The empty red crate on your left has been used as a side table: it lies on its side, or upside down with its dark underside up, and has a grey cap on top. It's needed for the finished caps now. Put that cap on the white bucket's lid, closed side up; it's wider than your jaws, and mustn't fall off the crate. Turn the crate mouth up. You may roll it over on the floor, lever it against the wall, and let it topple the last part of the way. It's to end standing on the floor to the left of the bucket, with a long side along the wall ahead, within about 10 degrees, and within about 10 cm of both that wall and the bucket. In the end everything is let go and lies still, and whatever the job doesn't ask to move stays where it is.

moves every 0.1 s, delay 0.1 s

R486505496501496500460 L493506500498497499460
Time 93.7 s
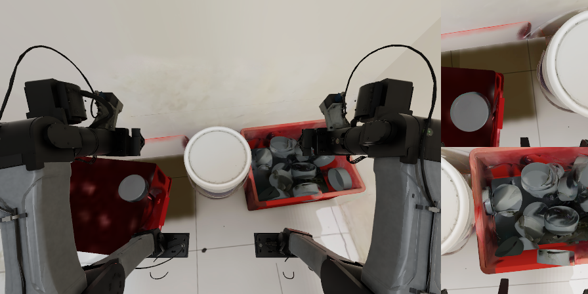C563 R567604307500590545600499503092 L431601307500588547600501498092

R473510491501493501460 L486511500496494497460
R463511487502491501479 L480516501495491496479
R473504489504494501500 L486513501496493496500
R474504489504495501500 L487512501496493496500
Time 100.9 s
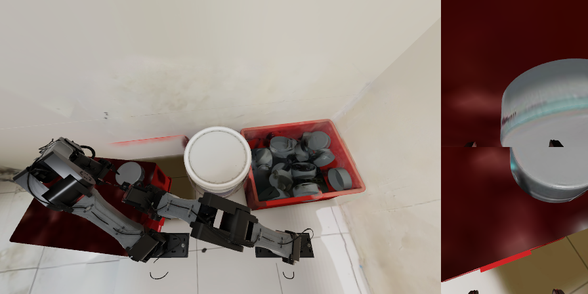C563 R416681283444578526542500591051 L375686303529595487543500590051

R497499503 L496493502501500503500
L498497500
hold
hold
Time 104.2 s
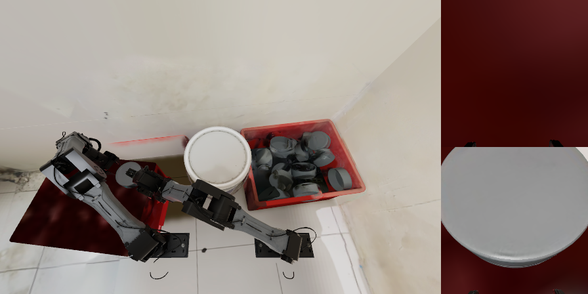C563 R405695303432567531542500591051 L367700319521597489542501591051

L504510500
L504510500
R497501501 L506506499
R495502502 L508502498
R494504503 L510498498
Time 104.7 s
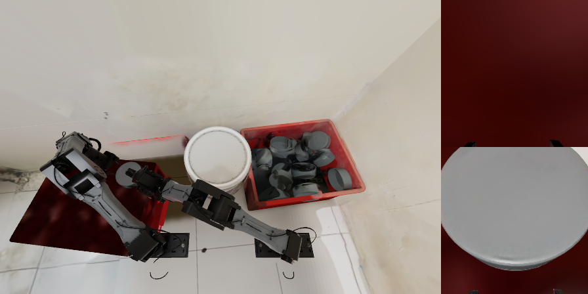C563 R404694303432566531542500591051 L367700319521597489542501591051

R495508502 L512494496
R495508502 L514494496
R495507503 L515495496
R494504503 L514495497
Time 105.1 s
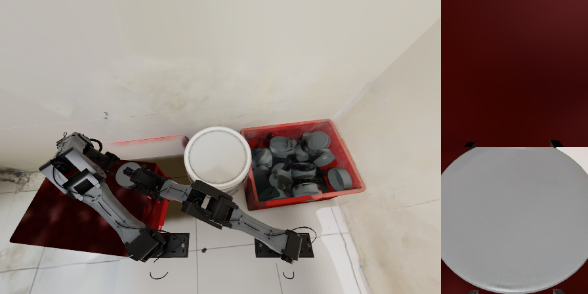C563 R401695304432566531542500591051 L369700317523597488542501591051

R494503503 L513494497
R496503502 L511494498
R496503502 L511494498
R494502503 L513494496
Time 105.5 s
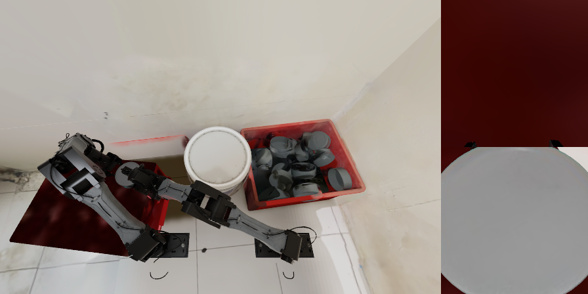C563 R399696305432567531542500591051 L371700317522597489542501591051

R494500503 L514494495
R495499503 L515494495499501497500
R496498502 L515494494498502496500
R496497502 L515494494498502496500
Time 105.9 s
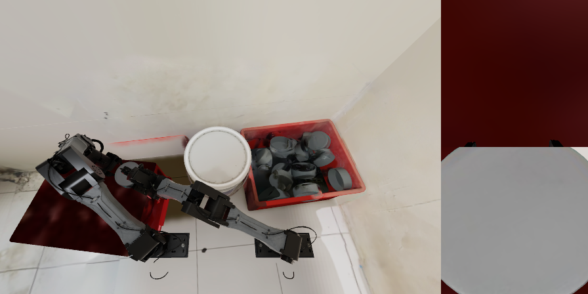C563 R399697305434568530542500591051 L370700317520598491540500592051

R496497502 L515494494498502496500
R496497502 L515494494498502496500
R496497502 L515495494498502496500
R496497502 L515494494498503496500
R496497503 L515494494498503496500
R497483502 L515491494498503496500
R497469502 L514489494498503496500
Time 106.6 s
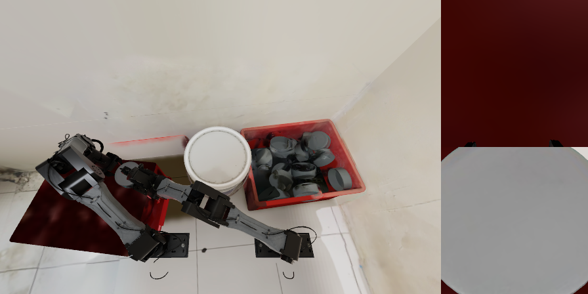C563 R399697305434568530541500591051 L370700317519598492539500592051

R497469502 L514489495498503496500
R495458504502501503500 L512480497499503497500
R493446505502501505500 L509471499500502498500
R491436506503501506500 L507463500
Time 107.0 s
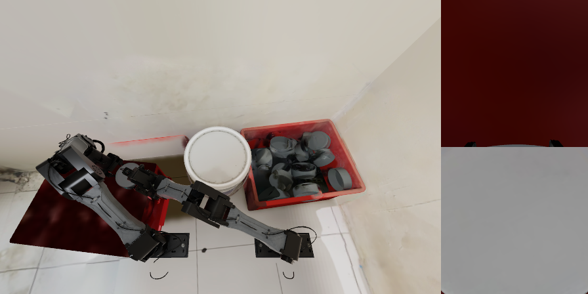C563 R401699304437572527541501591051 L373699316522597488540502592051

R488427508504501508500 L503458503
R486428509505502509500 L499464506504502501500
R485431510505502511500 L498471507504502502500
R486429510505502510500 L499469506504501501500
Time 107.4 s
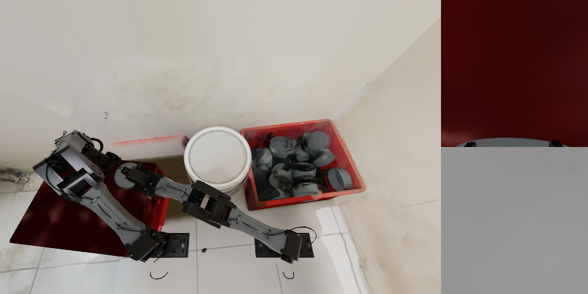C563 R402695303438574526540501592051 L374693315524596486541503591051

R487426509505502509500 L500463505503501501500
R486427510505502510500 L499465505504501501500
R485430511506502511500 L498470507505501502500
R487437510506502511500 L499476505504501502500
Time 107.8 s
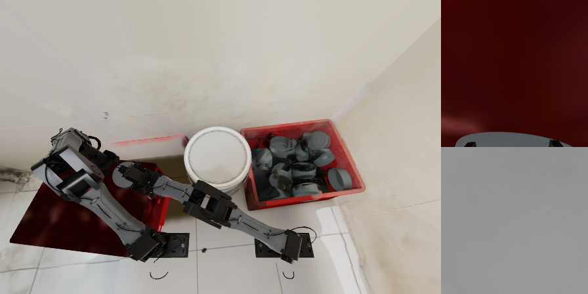C563 R401691303439575525540502592051 L374689315524596486541503591051

R488441509505502510500 L500480504503501501500
R488441509505502510500 L500481504503501501500
R488441509505502510500 L500481504503501501500
R489444509505502510500 L501483504503501501500
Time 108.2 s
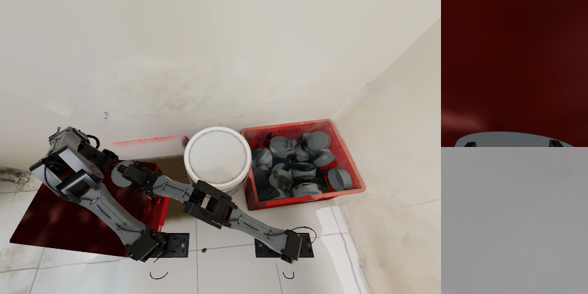C563 R401689303438574526540501592051 L373687315523596487541502591051

R490452508505502509500 L502490503
R492464506503501507500 L504498501
R494474504502501505500 L507505498499500497500
R494476504502501505500 L507507498499500496500
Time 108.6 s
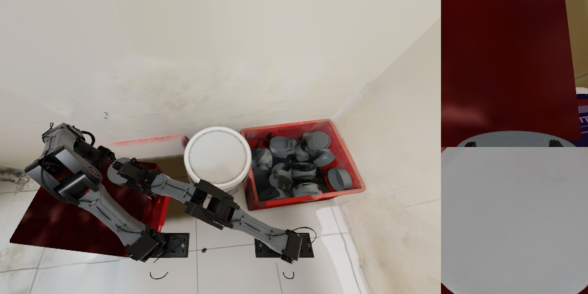C563 R400682304436571528541501591051 L372682317520598490542501591051

R494477503502501505500 L507507498498500496500
R500466505502501505500 L515495499499500496500
R507457507502501505500 L523483499499500496500
R514451508502501504500 L532474500498500496500
R520452510501501504500 L539470501498500496500
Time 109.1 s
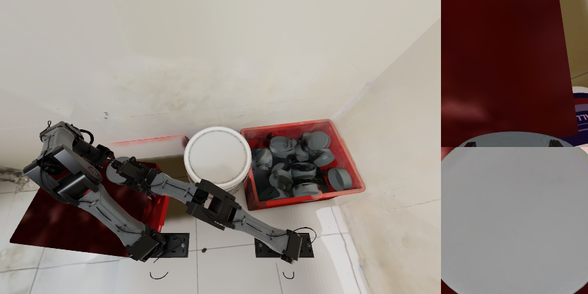C563 R401677305435570529541500591051 L373677317518598491542500591051

R523460510501500503500 L543475500497499495500
R525469508 L546480498495499493500
R516480506 L537492495495498492500
R517484506 L538495496495498492500
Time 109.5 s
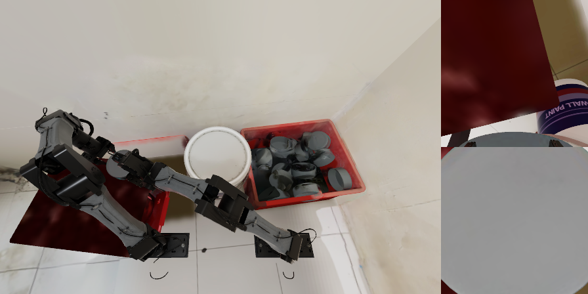C563 R408666307435569530542501591051 L380665320515599493543499590051

R519486506 L539497495495498492500
R522485506 L541496497495499492500
R514485507501500503500 L533498498496499492500
R511488506501500503500 L530501497496499492500
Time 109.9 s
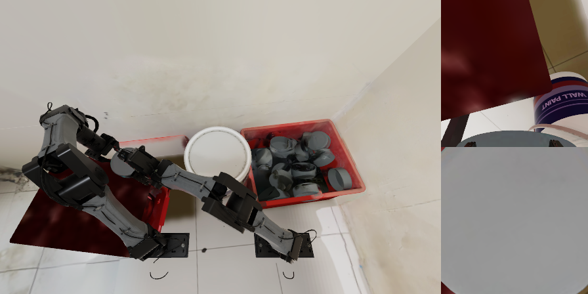C563 R414663308435570530542501591051 L387661321515599492543500590051

R511492505 L530504495496499492500
R512493505 L532504496496499492500
R511492506 L530504497497499492500
R509491506 L528504497497499492500
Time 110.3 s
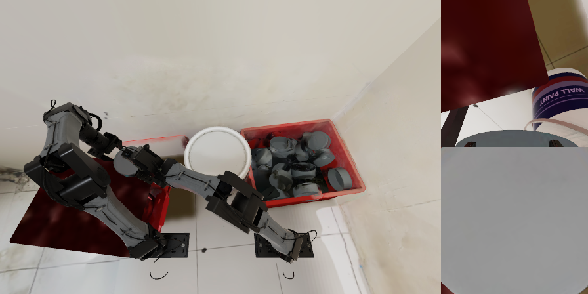C563 R418662309435570529542501591051 L390660321516598492543501590051

R508493505 L528505496497499492500
R509494505 L529505497497499492500
R509493506 L529505497497499492500
R506494505 L526506497497500492500
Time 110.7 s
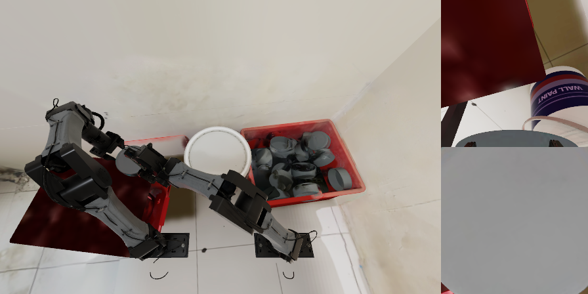C563 R420661309434569529541501591051 L393659321515598492542501591051

R503495505 L523507496497499492500
R501495504 L522507495497500492500
R501495504 L521507495497500492500
R501495504 L521507495497500492500
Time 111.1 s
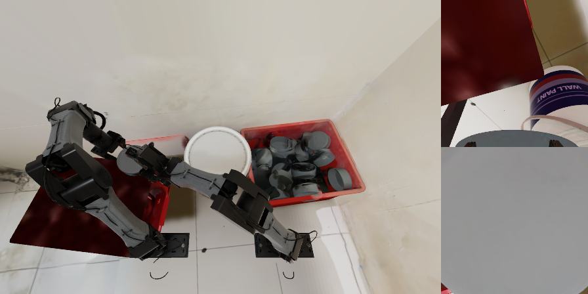C563 R421661309434570529541501591051 L394658322515599492542501591051

R501495504 L521507495497500492500
R501495504 L521507495497500492500
R501495504 L521508495497500492500
R516494507 L536506498497500492500
R530493509 L551505500496500491500
R530492510 L550504501497500491500
R532492511 L552504502497499492500
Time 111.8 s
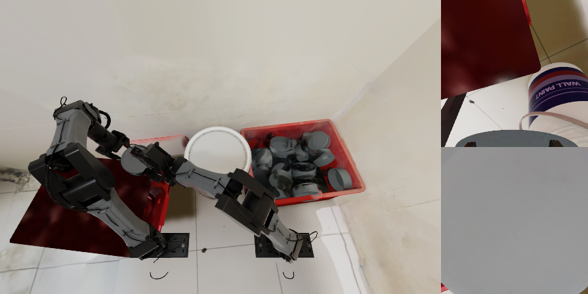C563 R427661310434570529542501591051 L399658323515598492543501590051

R534495510 L554506500496498492500
R529496508 L550507498496499492500
R532497509 L552507499496498492500
R534497509 L554507498496498492500
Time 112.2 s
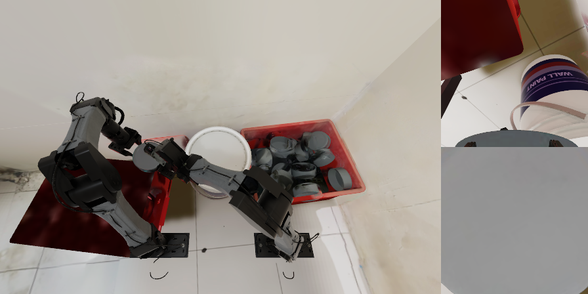C563 R437660313434569530542501591051 L410657325515599493543500590051

R529497507 L550508497495498491500
R531498508 L552508498496499491500
R533499508 L554508497495498492500
R529499506 L550508496495499492500
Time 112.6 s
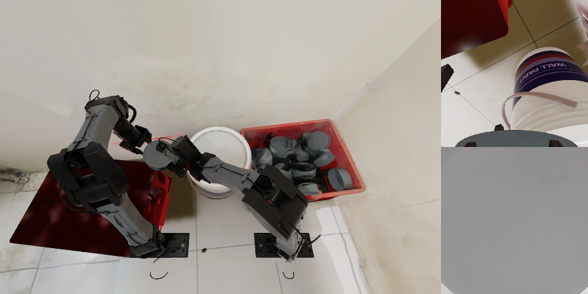C563 R448660315434569530542501591051 L421657327515599493543500590051

R531499507 L552508497495499492500
R533500507 L554508497495498492500
R529501506 L549509495495498492500
R531501506 L552509496495498492500
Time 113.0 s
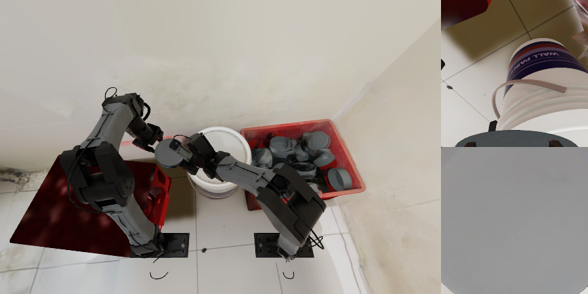C563 R460660317434569530543501590051 L432657330515599493543500590051

R533501505 L554509495494498492500
R528501504 L549509494494499492500
R530502505 L551510496495499492500
R533502505 L554510496494499492500
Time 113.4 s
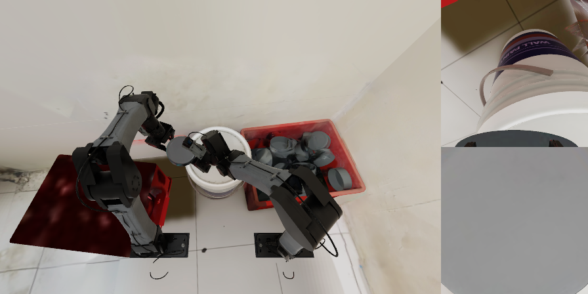C563 R470660319434569531543501590051 L443657332515599494542499591051

R529502504 L551510496494500492500
R531503504 L552511496494500492500
R534505504 L555514496493501492500
R530506502 L552516495492501492500
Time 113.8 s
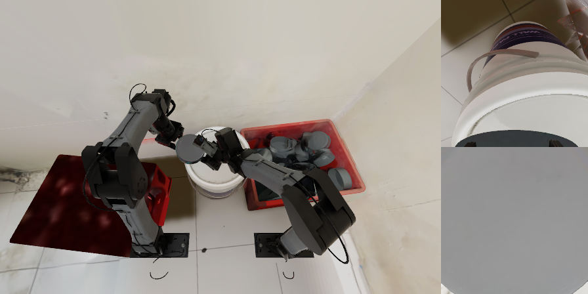C563 R481659322433567532543500590051 L453656334515599496540497591051

R532508502 L554518496491501492500
R534509501498498501500 L556520495491501492500
R529509498498497501500 L552520493491502492500
R525518496498496501500 L550528493491502493500
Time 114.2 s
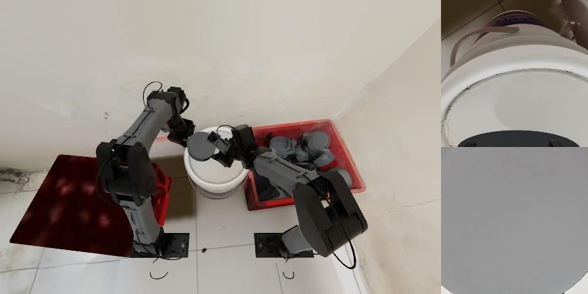C563 R493660326434567534545499589051 L464657336516599497540496592051

R520524494498495502500 L547535494491502493500
R515525492497495503500 L543536493491502493500
R504530488495495503500 L533539490491502494500
R495533486494494504500 L525539489492503494500
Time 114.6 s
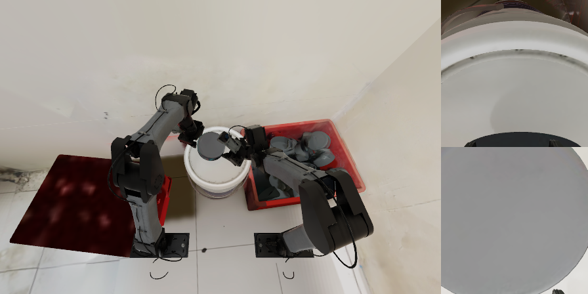C563 R503662329436567538547495588051 L472661338516599497539496592051

R493538483492494503500 L522541485491504494500
R493540480490494503500 L521542481489504494500
R494536480490495503500 L521539481489504494500
R494531481490495503500 L521533482490504494500
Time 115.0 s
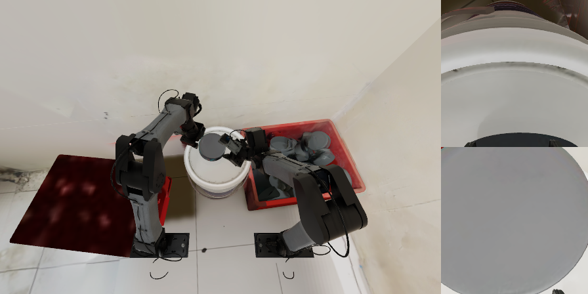C563 R503667329435566539546493589051 L473667339517599498538495592051

R494529481491495503500 L521531482490504494500
R494529481491495503500 L520531482491504494500
R494528481491495503500 L520530482490504494500
R494529480490496503500 L520531481490504494500
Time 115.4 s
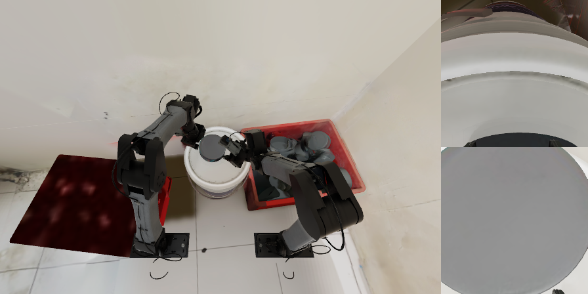C563 R503670329435566538546493589051 L473670339517599498538495592051

R495529481491496503500 L520531481490504494500
R495528481490496503500 L519530481490504494500
R495526480490496503500 L519528481490504494500
R495524481490496503500 L519525481491504494500
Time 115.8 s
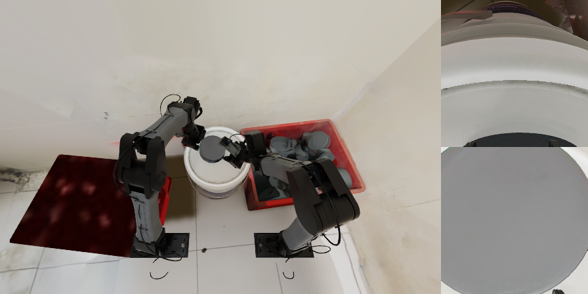C563 R503672329435565538545493589051 L473672339517599498538495592051

R495523481490496502500 L519525481490504494500
R495523481490496502500 L519524480490504494500
R495523481491496502500 L519523480490504494500
R495523481491496502500 L519523480490504494500
R495523481490496502500 L519523480490504494500
R496523481490496502500 L519523480490504494500
R497527481490496502500 L518527481490504494500
R497530480491496502500 L517531481490504494500
R504528476490496502500 L509529484490504494500
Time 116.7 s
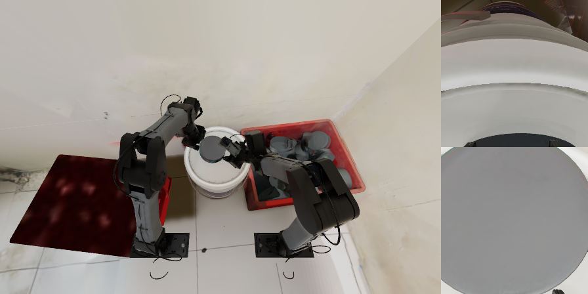C563 R503672329434565538545493589051 L473672340517599499538495592051

R512526473490497501500 L501526486489504495500
R520513468490497500500 L487507493490504495500
R526499466490497500500 L474487503492503495500
R525484465491496500500 L467466519499502496500
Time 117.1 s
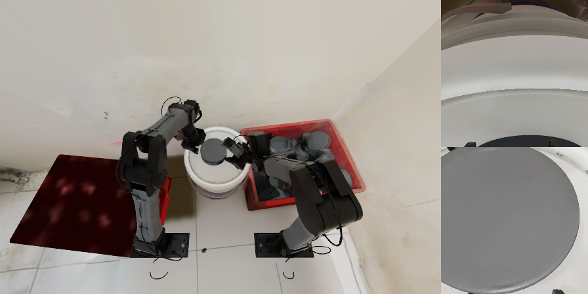C563 R507671328433564538545495589051 L472673335519597488542503591051

R522481466492495501500 L459458528503500497500
R513486468491495501540 L458471518504498499530
R506488473491496502540 L459485509504496500530
R501488477490497503521 L453488510506493501514
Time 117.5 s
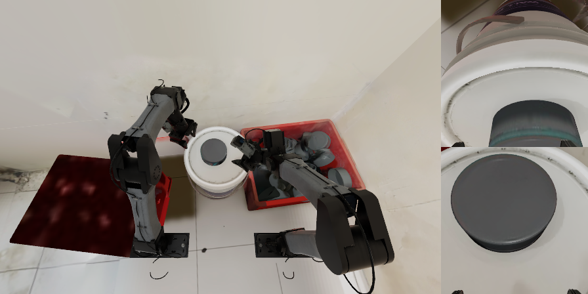C563 R515658322434566536545496589080 L464659337521597485543505590073

R493494477488499504500 L442489502508488502500
R500500500500500500500 L500500500500500500500
R500500500500500500500 L500500500500500500500
R501508496496500499500 L515506503500504500500
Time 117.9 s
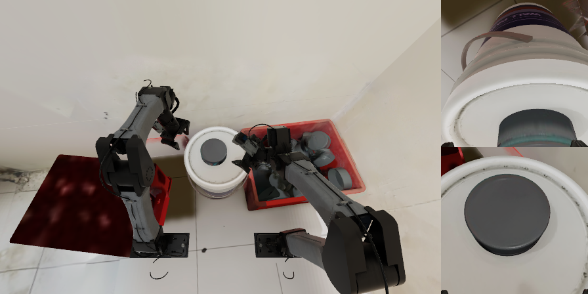C563 R515650321433563539546493589092 L458657336522597487540503592080

R500513490493499499500 L506510505
R499519489492499499500 L496510505
R499522489491499499500 L495510506
R499523488491499499500 L495510506
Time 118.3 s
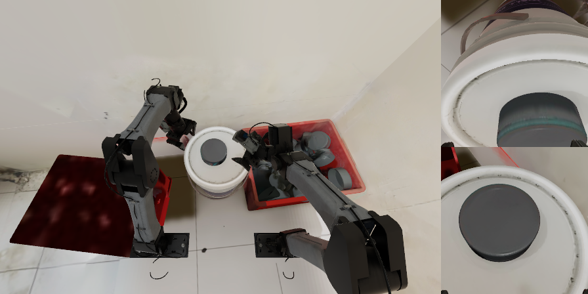C563 R515647323433561542546490588092 L463656335522597486544503590080

R492523484487500500500 L482511498502495501500
R485523480484502501500 L469511491503491502500
R481521478482504503500 L458506478502488503500
R485520481484504502500 L466494484504491503500
R486520481483505502500 L468489485506491503500
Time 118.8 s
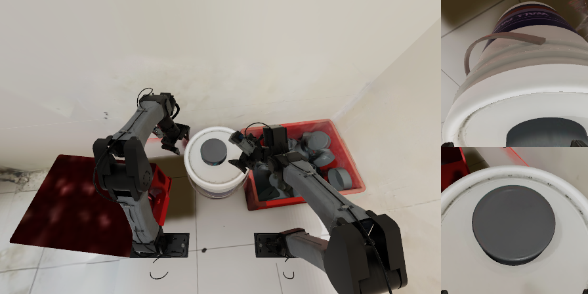C563 R511648320432563538546497589092 L455661332523597489537502593080

R484520479483506502500 L465494483506491504500
R481519477482507503500 L458498477505489504500
R487519480484506502500 L466498482504491504500
R488518481484507502500 L466498482504491505500
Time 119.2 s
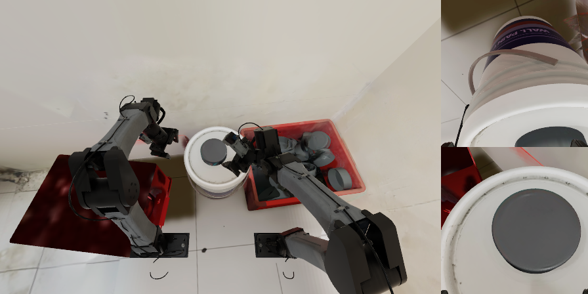C563 R505649316431565533549508587092 L445660327523597497527497596080

R486517480484507502500 L465499481505491505500
R482517477483507502500 L457499477505490505500
R488517480485506501500 L465498482504492505500
R489517481485506501500 L466498482504493505500
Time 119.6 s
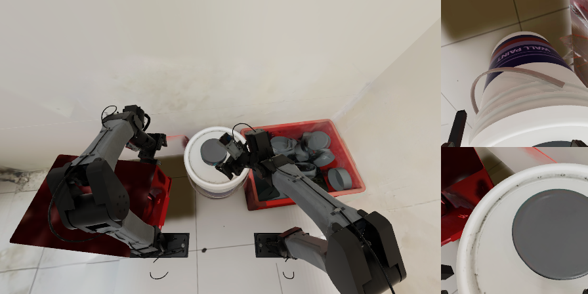C563 R499649312431566530553518583092 L435659321521598504516492598080

R487517480484506502500 L465500480504493505500
R483517478483507502500 L458500476504491505500
R488517481485506501500 L468499481504493505500
R489519482485506500500 L468500481504494505500
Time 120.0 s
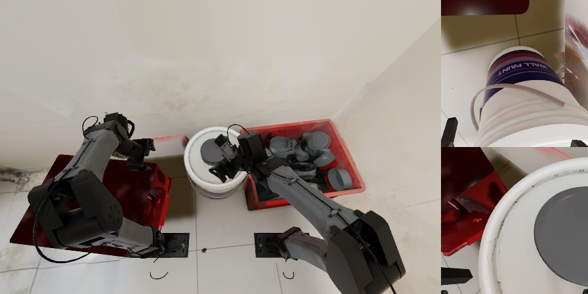C563 R493649308429566526555527579092 L424659316519598511506488599080

R487519482485507501500 L466501479504493505500
R483519479483507501500 L459501476504491505500
R489521482484506500500 L469500481503493504500
R490522482484506499500 L470500481503494504500
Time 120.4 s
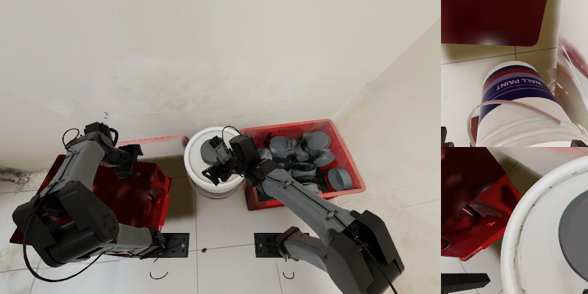C563 R487648305428565524557536574092 L413660311515597517497483599080

R487523482484506499500 L468501479504493504500
R483523480482506499500 L462501476505491505500
R489523484484506499500 L472500481504494504500
R488521486485507499500 L473500481503494503500
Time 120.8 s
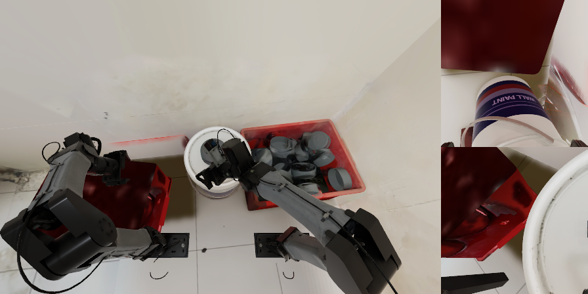C563 R482649300427565519558545568092 L402660305509597522487479597080

R485519485485507500500 L470500480504493503500
R482521482483507499500 L463501476505491503500
R488521486485506498500 L474500482504494503500
R488519487485506499500 L475500483504495502500
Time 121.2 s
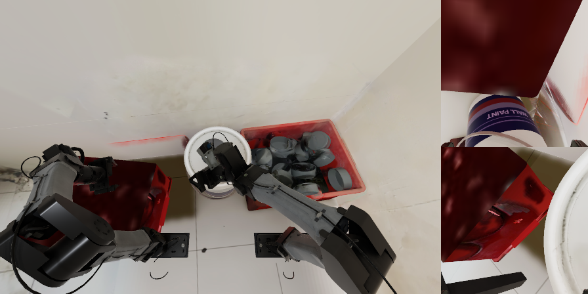C563 R476650296426565516559553560092 L391660299504596527478475594080

R484516488486506500500 L472500482505494502500
R480515485485506500500 L465501478506492503500
R485515488487506499500 L475502484504494502500
R485513489487506500500 L476503484504495501500
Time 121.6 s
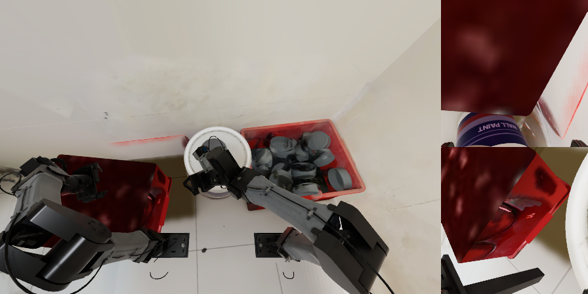C563 R471651292425565512560561552092 L381660293498595532470469590080

R483513489486507500500 L471505483504494501500
R480515486485507500500 L463505479505491501500
R485515489487506499500 L471504486504494501500
R485514489487506499500 L469500487505494502500
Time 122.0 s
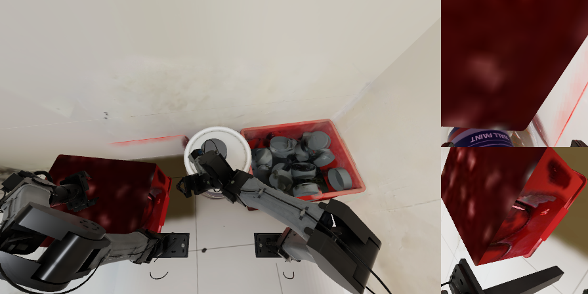C563 R466651288423563509560568543092 L372661286495593535462466586080

R483514489487506499500 L464499486506494503500
R479514486486506500500 L458500481506491503500
R485515489488506499500 L468500486505494503500
R485516489487506498500 L474502482506496502500
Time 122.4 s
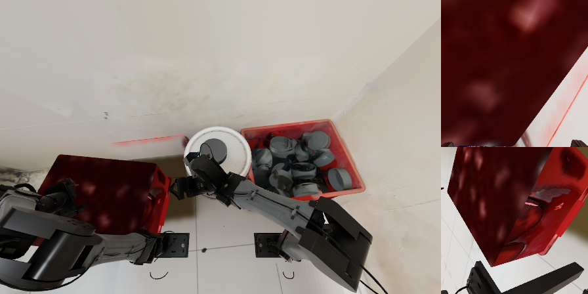C563 R460651285421561506559573534092 L362661281489592539454461580080

R483515489487507499500 L475504476507497501500
R479515486486507499500 L471506468509497501500
R486516489488506498500 L478504478507499501500
R485519489487506498500 L486505478508503501500
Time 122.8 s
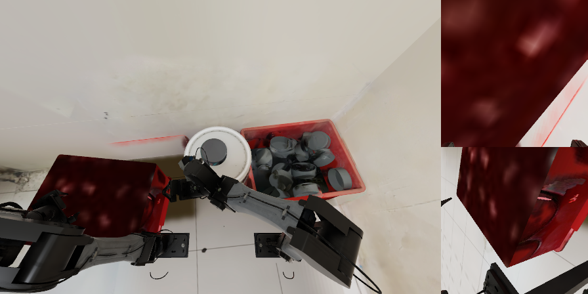C563 R454651281420560503558577524092 L355663272487589544449457574080

R482520489487506499500 L492507474509506501500
R479523485486506499500 L494511464511506500500
R485522488488505498500 L496509473509506500500
R486528490489505497500 L497508475509508501500
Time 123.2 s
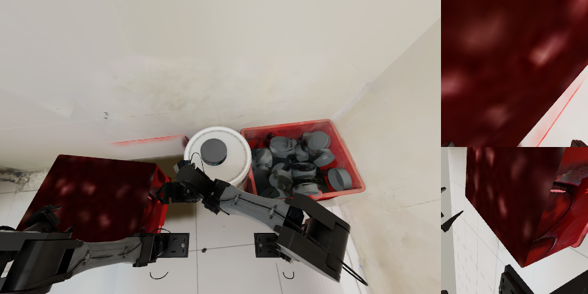C563 R448653278418557500556581514092 L353667261490586551447452570080

R485533490490505497500 L497507473510509501500
R482539487490505497500 L497511464511508501500
R489536489491504496500 L496509473509507503500
R493539492493504495500 L497509474509508504500
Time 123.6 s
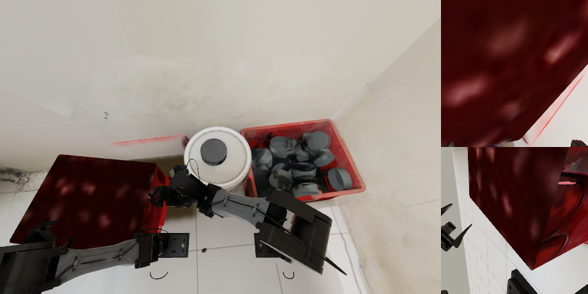C563 R442658275416555499555583507092 L354670250496581558448448568080

R494541495495504496500 L497508471510509503500
R494549494496503495500 L496512462511508503500
R498545493495502493500 L496512471508507504500
R500546493496501493500 L497514473508507505500
